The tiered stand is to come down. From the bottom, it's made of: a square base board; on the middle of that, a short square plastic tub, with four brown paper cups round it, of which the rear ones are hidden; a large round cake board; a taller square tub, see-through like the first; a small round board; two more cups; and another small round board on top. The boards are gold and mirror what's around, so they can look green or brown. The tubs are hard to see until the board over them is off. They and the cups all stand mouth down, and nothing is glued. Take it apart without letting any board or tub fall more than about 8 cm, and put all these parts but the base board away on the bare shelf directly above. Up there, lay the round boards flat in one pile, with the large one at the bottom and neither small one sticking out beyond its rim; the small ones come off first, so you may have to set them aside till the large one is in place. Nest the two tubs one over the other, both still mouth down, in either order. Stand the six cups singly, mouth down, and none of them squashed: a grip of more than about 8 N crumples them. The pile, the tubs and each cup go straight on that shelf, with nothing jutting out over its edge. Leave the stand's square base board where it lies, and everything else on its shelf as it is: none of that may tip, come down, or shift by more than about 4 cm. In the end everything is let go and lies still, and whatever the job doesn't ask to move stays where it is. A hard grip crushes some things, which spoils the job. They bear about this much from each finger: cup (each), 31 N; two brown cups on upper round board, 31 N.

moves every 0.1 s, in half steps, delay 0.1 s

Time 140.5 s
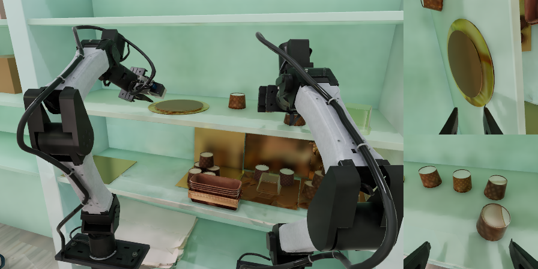C519 R548551438516541590599498483091 L460551473552556564464583457027

R449502487499528504500
R442496487502530508500
R437498489505532509500
R431498492508532512500
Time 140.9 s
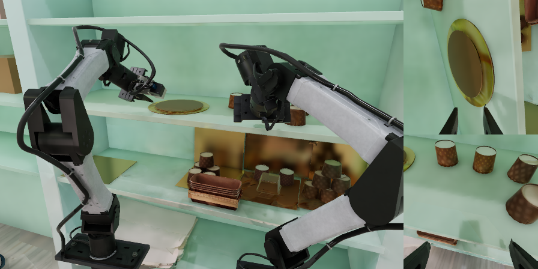C519 R533558436519552584598493483091 L460551473552556564464583457027

R429514493508532514500
R429530491508530514500
R447536488512528521500
R463536487516526529500
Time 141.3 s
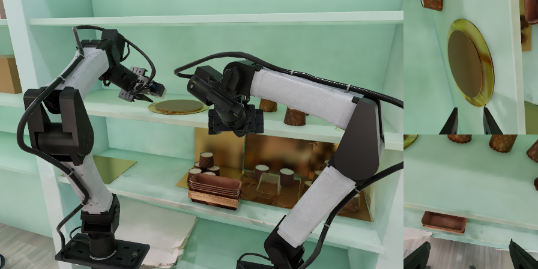C519 R519567434527557578596489476091 L460551473552556564464583457027

R510552485517528524500
R542578486514528513500
R572594484513526509500
R596598479514522504500
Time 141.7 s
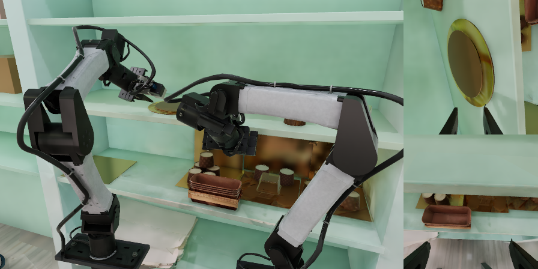C519 R522582431530557576593498464091 L460551473552556564464583457027

R614600478513520501500
R619600479512518497500
R613594489507512488500
R604592494503508482500
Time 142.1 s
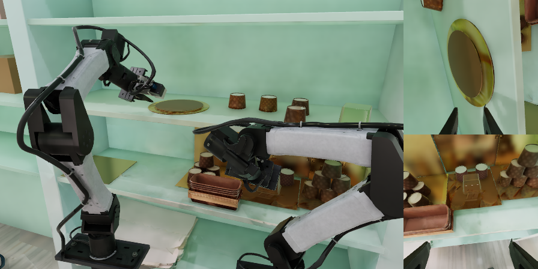C519 R540599429536552577587511452091 L460551473552556564464583457027

R587584507498500478500
R573584515491494476500
R554574529485488475500
R537570535483484476500
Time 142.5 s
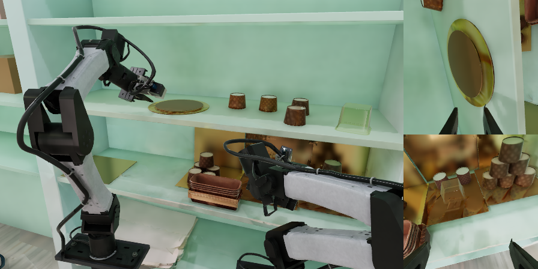C519 R555611433544545578583512446091 L460551473552556564464583457027

R518552549484480482500
R510544557485480483500
R502532572489480489500
R496532580491482490500
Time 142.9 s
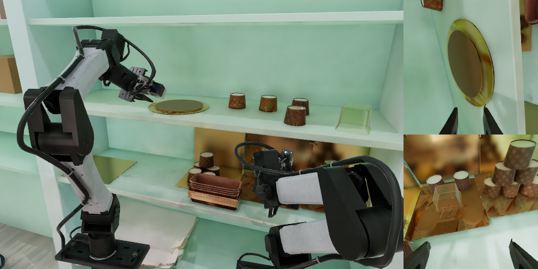C519 R559615444543542580586507450091 L460551473552556564464583457027

R489530593492480492500
R487518610496482493500
R487504616503482495500
R488498611505484495500
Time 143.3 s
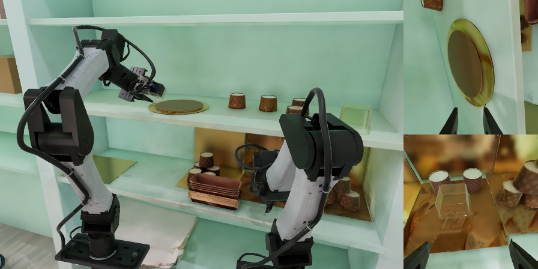C519 R558621460538543582590502457091 L460551473552556564464583457027

R488500576501488496500
R489500551499490496500
R494492531501494498500
R498486521
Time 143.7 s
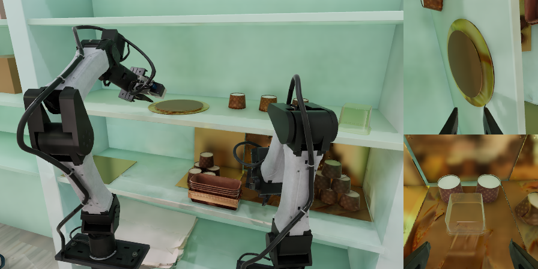C519 R556624468534545583592500462091 L460551473552556564464583457027

R499484517
R500484516
R500484516
R500484516
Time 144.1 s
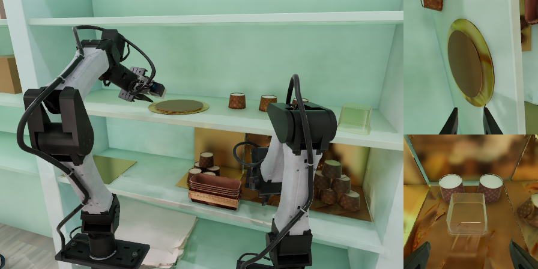C519 R556624469534544583593500462091 L460551473552556564464583457027

R501486512
R502494506
hold
hold
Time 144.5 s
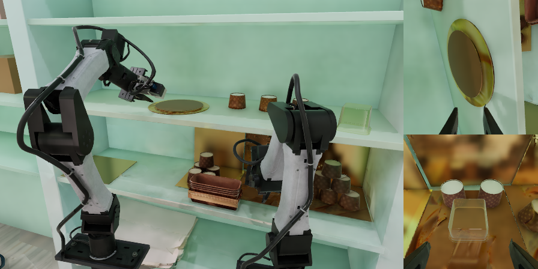C519 R556622470534543584593500462091 L460551473552556564464583457027

hold
R504502513502500501500
R508508527
R512526542
R514538550
R518546555
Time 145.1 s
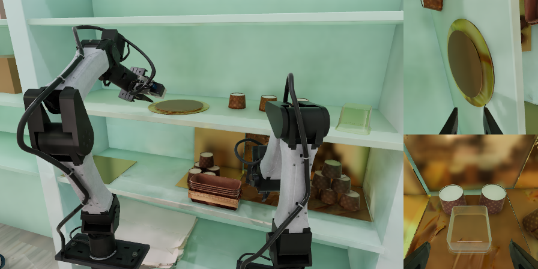C519 R558625477535541584592502461091 L460551473552556564464583457027

R520546555
R513538540
R505532524
R498520509
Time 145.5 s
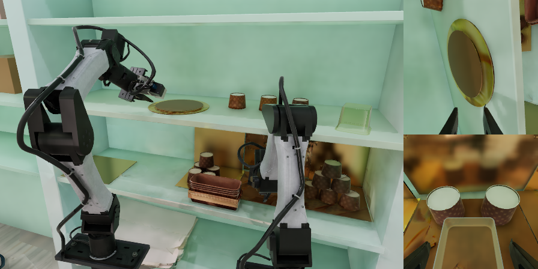C519 R561631485535542584592501461091 L460551473552556564464583457027

R499512502
R499506498
hold
R499504498
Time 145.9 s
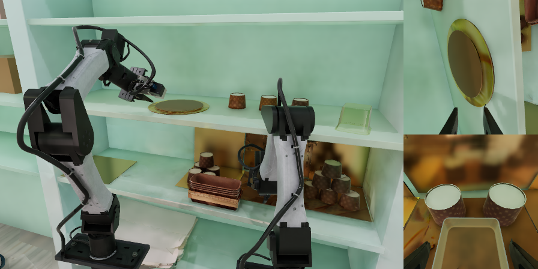C519 R561632486534542584593501462091 L460551473552556564464583457027

R499504498
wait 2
R499502498498500499495
R499500498498500499495
R499500498498500499495
R499500498500500500495
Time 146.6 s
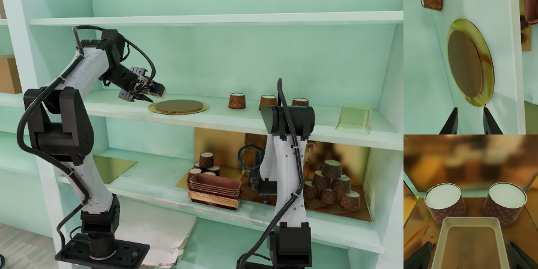C519 R561633485534543584593501462085 L460551473552556564464583457027

R500498500500500500495
R500498500500500500495
R500498500500500500495
R500498500500500500495
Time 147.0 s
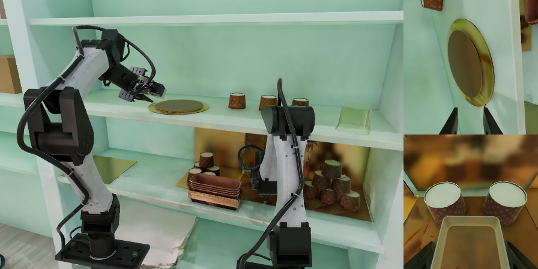C519 R561633485534543584593501462078 L460551473552556564464583457027

R500498500500500500495
R500498500500500500495
R500498500500500500495
R500498500500500500495
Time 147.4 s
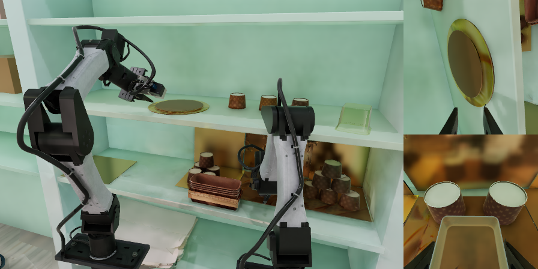C519 R561633485534543584593501462075 L460551473552556564464583457027

R500498500500500500509
hold
R494472502506500500500
R490446503512500499500
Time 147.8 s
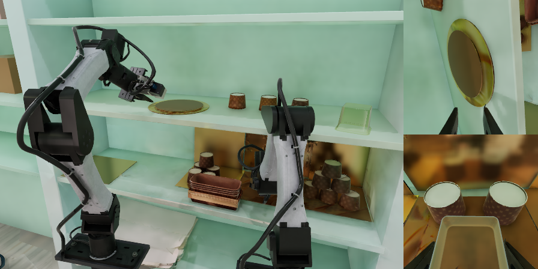C519 R561633485534543584593500462075 L460551473552556564464583457027

R485442483510500499500
R483452461504502499500
R485482452496502499500
R490502457492502500500
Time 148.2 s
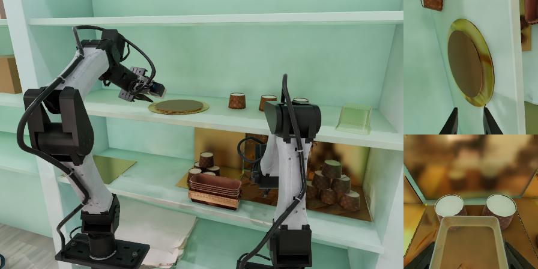C519 R560624482534540585593501463075 L460551473552556564464583457027

R496510472494502502500
R497508480
R496506487
R496506487
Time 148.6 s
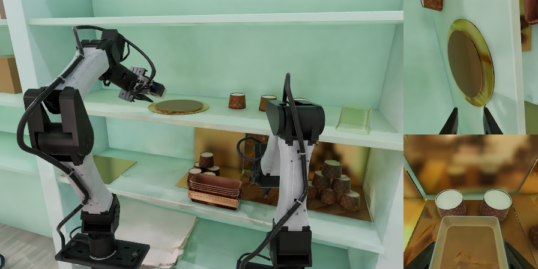C519 R560624481534542584593500463075 L460551473552556564464583457027

R496506487
R496508487
R495504491
R496502495
hold
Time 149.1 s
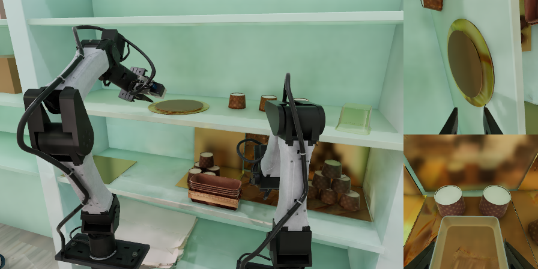C519 R559625479534543584593500462075 L460551473552556564464583457027

hold
hold
hold
hold
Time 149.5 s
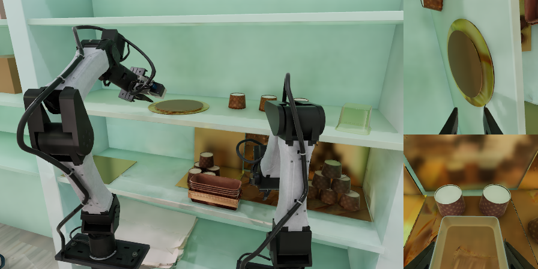C519 R559625479534543583592500462075 L460551473552556564464583457027

hold
hold
R508500483498500501500
R516502468496502501500
R527498447
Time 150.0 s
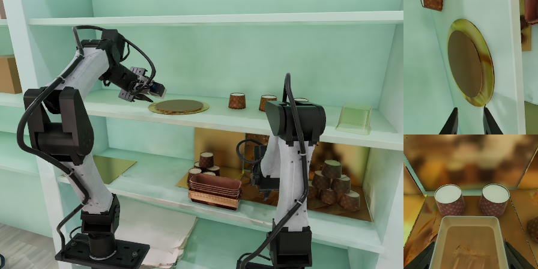C519 R559625477534543584592500462075 L460551473552556564464583457027

R535498434494502502500
R553498406490502503500
R558494390490500503500
R558490382492498502500
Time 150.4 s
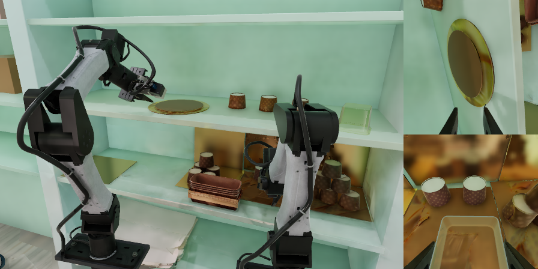C519 R568623461538546580590501457075 L460551473552556564464583457027

R552488383492494502500
R548486389492492502500
R544482396494488502500
R538474413498486499500
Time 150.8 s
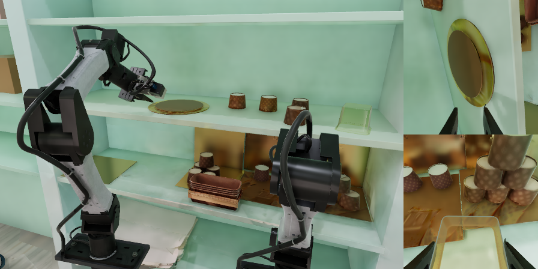C519 R581620438544550575586501449075 L460551473552556564464583457027

R532468422499482496500
R524476431498478499500
R523478435498476501500
R525458441503474495500
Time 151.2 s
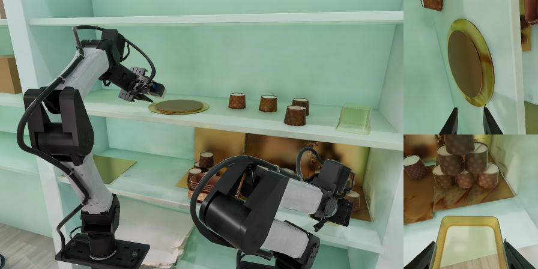C519 R589621420545556570583503445075 L460551473552556564464583457027

R527442442506474490500
R531424439505476488500
R537412433504478486500
R541384439507480479500
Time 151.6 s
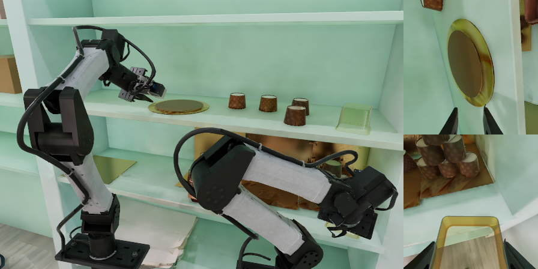C519 R594616405542561568582508443075 L460551473552556564464583457027

R541366445508484475500
R535342461505490472500
R531330470503496474500
R520322488504498478500
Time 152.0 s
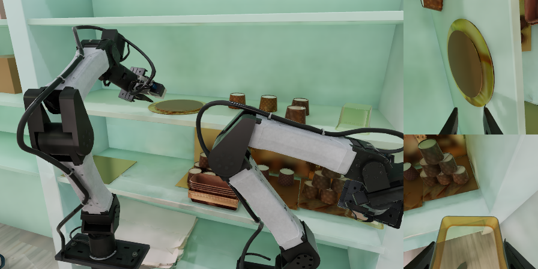C519 R598595397544559568582505443075 L460551473552556564464583457027

R513322501505502482500
R508324506509506487500
R504326505510510493500
R504332505512514497500
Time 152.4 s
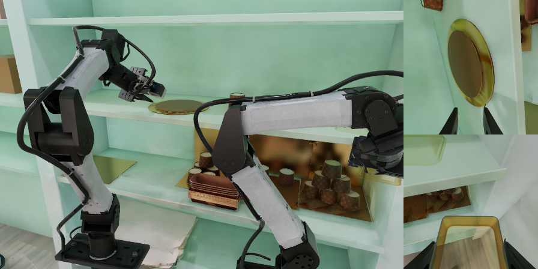C519 R599566396552555566580497440075 L460551473552556564464583457027

R505338505510514499500
R505350509511514501500
R506360513511512503500
R504384522513508501500
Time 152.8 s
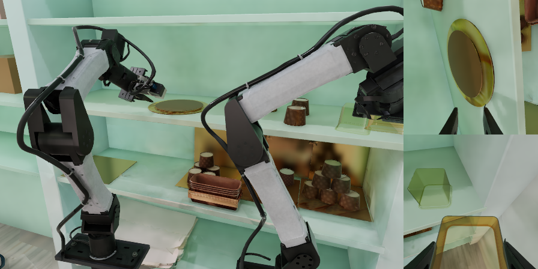C519 R598539397558551563576495435075 L460551473552556564464583457027

R504404530512504497500
R499452540513500501500
R498486546512496505500
R500526560512492507500
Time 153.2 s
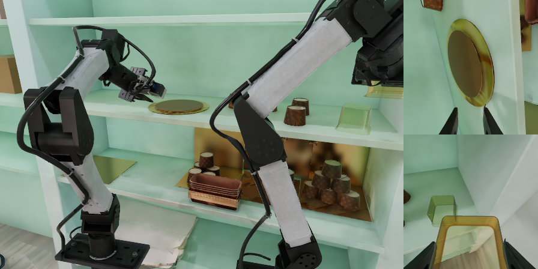C519 R598527404559544567577493437075 L460551473552556564464583457027

R504552572511486509500
R505552577510490512500
R511540578510494512500
R518528578505502511500
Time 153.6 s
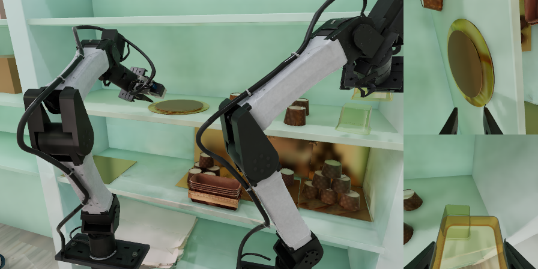C519 R596531418552537577584493447075 L460551473552556564464583457027

R522526577502506514500
R527522565500510515500
R532526553499514513500
R532530541497512511500
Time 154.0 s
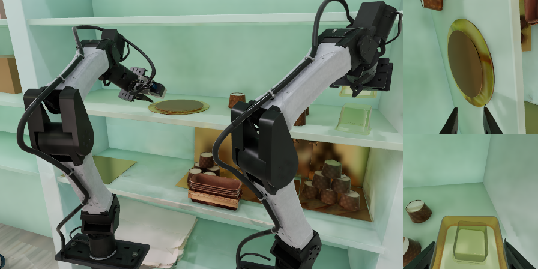C519 R597533431549537579585497448075 L460551473552556564464583457027

R528530534496510509500
R525534522496508509500
R521538515494506510500
R517534510494504510500
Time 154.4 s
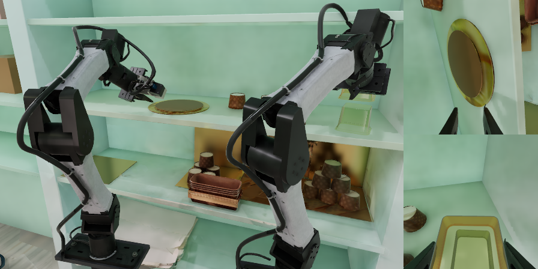C519 R600537435551540576583499445075 L460551473552556564464583457027

R513522509498500507500
R508514508
R507512509
R506512507
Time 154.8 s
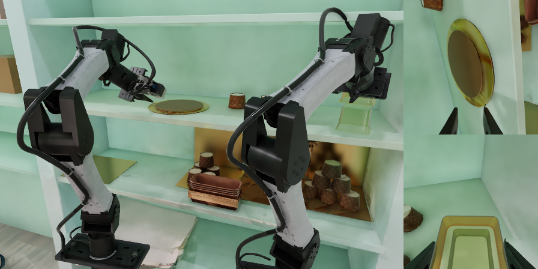C519 R600538435551540576583499444075 L460551473552556564464583457027

R506510507
R506510507
R505508505
R501504504
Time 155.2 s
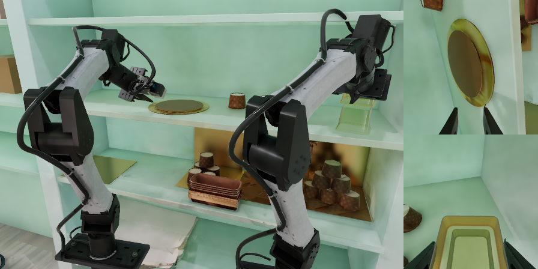C519 R601540436551542575583500444075 L460551473552556564464583457027

hold
hold
hold
hold
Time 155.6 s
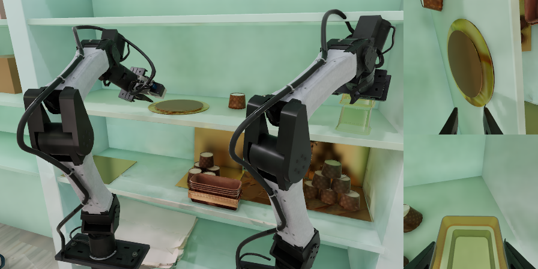C519 R601540436550542576583501445075 L460551473552556564464583457027

hold
R502506499498502501500
R502512501498504501500
R504510501
R503506497
hold
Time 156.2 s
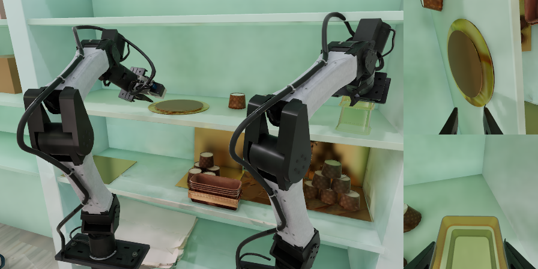C519 R602541436550543575583502444075 L460551473552556564464583457027

hold
R499496498
R499496498
R499496498
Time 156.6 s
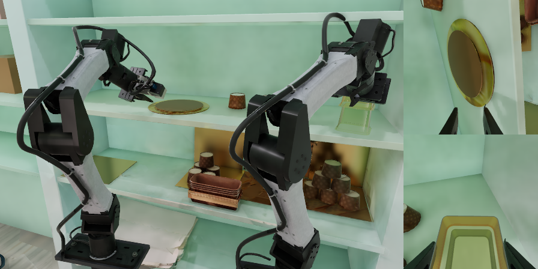C519 R602542436550543575583501444075 L460551473552556564464583457027

R499496496
R499496496
R498496499
hold
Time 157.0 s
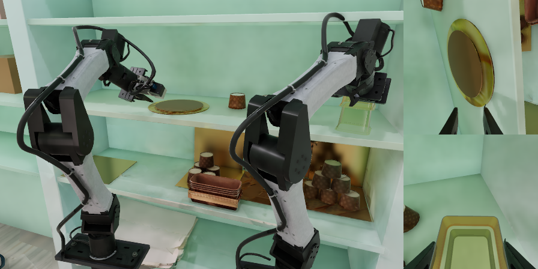C519 R602541436551543574582501443075 L460551473552556564464583457027

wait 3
R500504500
R500510500
R501520502
R501528502500498500500
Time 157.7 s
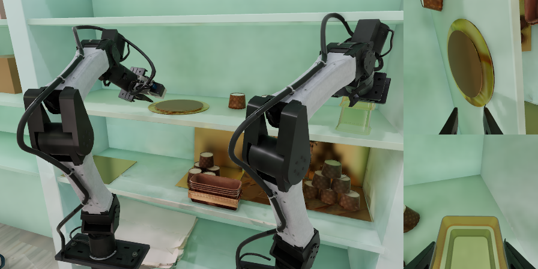C519 R602542436552542575582500443075 L460551473552556564464583457027

R501532502
R498536501
R500530500
R500528500
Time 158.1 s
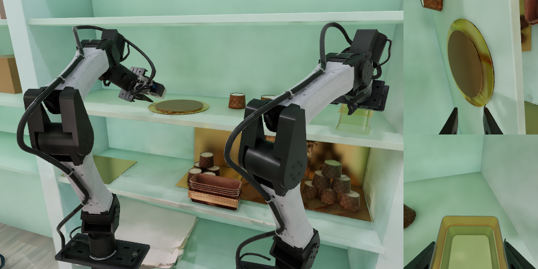C519 R602547436552542575582500443075 L460551473552556564464583457027

R500518500
R500512500
R500504500
hold
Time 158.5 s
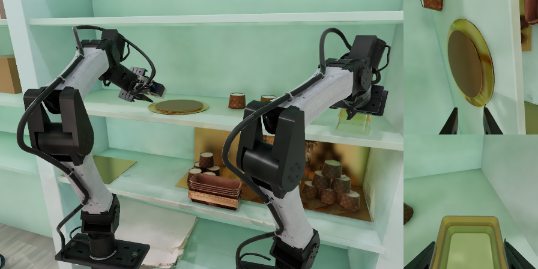C519 R602549436552542575582500443075 L460551473552556564464583457027

hold
hold
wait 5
R498500501500498500515
R498500501500498500516
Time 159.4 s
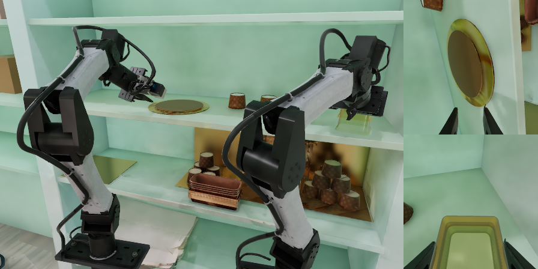C519 R602549436551542575582501443082 L460551473552556564464583457027

R500500500500498500508
hold
hold
hold
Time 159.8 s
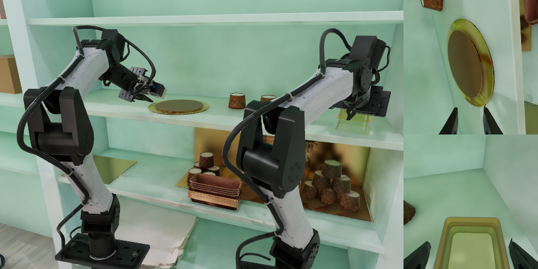C519 R601549437550542576583501445090 L460551473552556564464583457027

R500470494503502495500 L508470483507502494540
R497440488508502492500 L515442465512504490540
R482414474509502489500 L526432439505506480524
R470402461509502489500 L536430419494506471506
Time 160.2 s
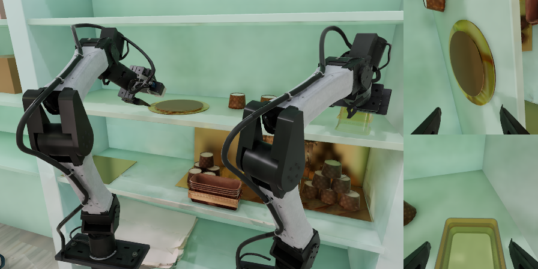C519 R601544435552540576583500444090 L461546469553553566466585459069

R457432443504500493500 L545460423481504468500
R450458433501498498500 L548488435472500468500
R462486440495492504500 L562522439469496469500
R477498455492486508500 L573544436469490469500
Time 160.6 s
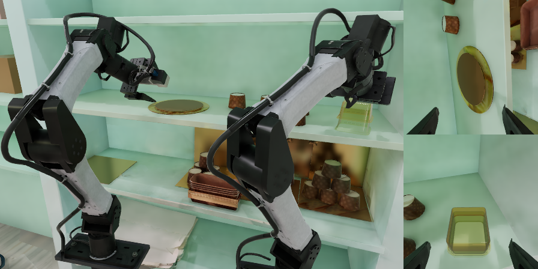C519 R594539423553542574581501442090 L470542457564551558475585453071

R493490458493482504500 L573562442472484473500
R502482456494478502500 L564570455475474476500
R506466446499480496500 L558578469479468479500
R506458440503480489500 L556582476483464482500
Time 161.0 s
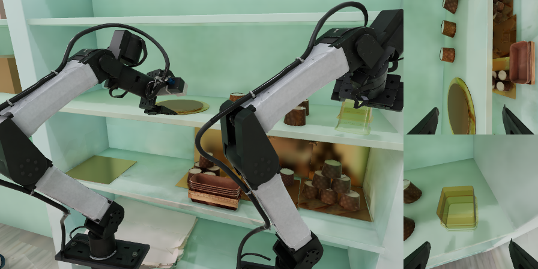C519 R596541412548551571581505441090 L486550444574544551485585449071

R501458458503478482500 L564602482486460487500
R496462478504478478500 L572614484490458488500
R493470498502480479500 L574620483493456490500
R493478504502486485500 L574618483497456488500
